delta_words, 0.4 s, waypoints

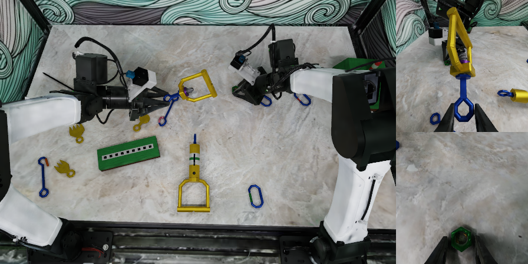R 120 683 468, -58 74 33, 51 2 86, 33. L -100 571 365, 93 33 17, 16 8 -98, 24. Camera 698, -2 91 42, 100 2 0

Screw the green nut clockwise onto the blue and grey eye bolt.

R right 0 tipaway 0 close 33 L right 0 close 24
